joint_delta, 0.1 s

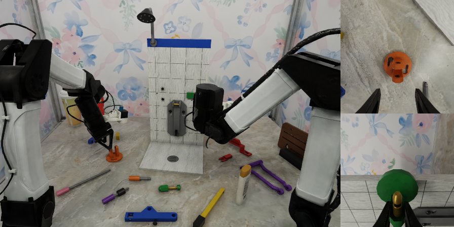R joints 43 94 42 53 52 89, 391 -118 229, 99 -16 0, 0 1 -100, 19. L joints -6 102 74 -51 12 48, 358 234 75, 14 -22 -96, -82 -57 1, 49. Camera -317 18 484, 92 -2 -40, -2 -100 1

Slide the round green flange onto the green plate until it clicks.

R487507509496487503487 L500500500500500500501
